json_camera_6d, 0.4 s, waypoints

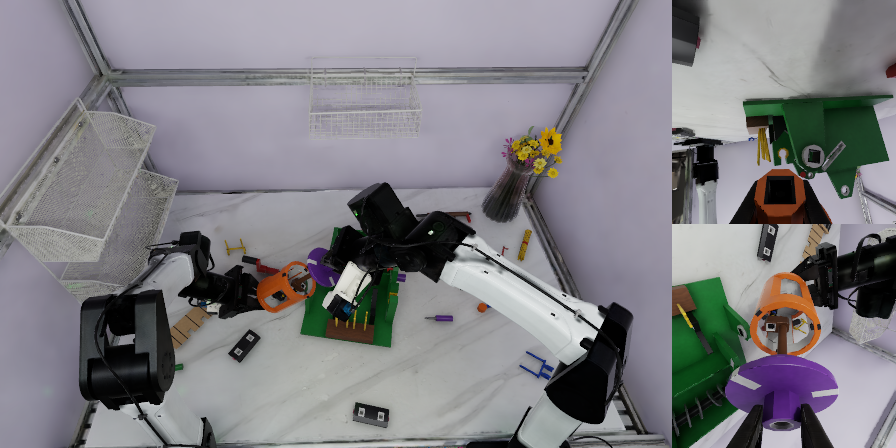R -7 74 730, -61 24 76, -73 -54 -42, 24. L -161 170 868, 75 33 57, -5 -84 54, 26. Camera 878, 0 -64 -77
{"right": {"position": [-0.007, 0.074, 0.730], "rotation": [-0.312, 0.806, -0.503, -0.730, -0.543, -0.416], "gripper": 0.024}, "left": {"position": [-0.161, 0.170, 0.868], "rotation": [-0.657, 0.435, 0.616, -0.045, -0.838, 0.543], "gripper": 0.026}}

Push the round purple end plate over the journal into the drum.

{"right": {"position": [-0.018, 0.079, 0.737], "rotation": [-0.310, 0.801, -0.512, -0.720, -0.550, -0.424], "gripper": 0.000}, "left": {"position": [-0.161, 0.170, 0.868], "rotation": [-0.654, 0.435, 0.619, -0.041, -0.837, 0.545], "gripper": 0.000}}
